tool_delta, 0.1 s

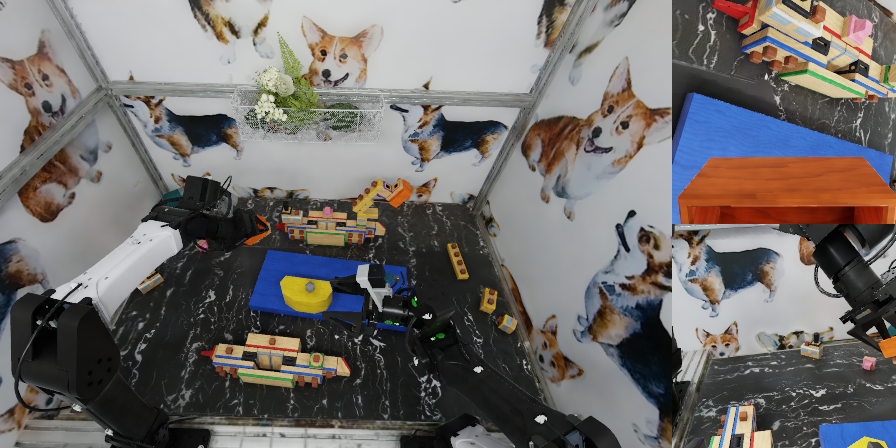R 3 541 275, -99 -1 16, 16 5 99, 70. L -197 608 491, 48 73 49, 78 -61 14, 64. Camera 803, 2 76 65, 100 -2 0

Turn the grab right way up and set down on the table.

R518492498504506493501 L448573467471496499459
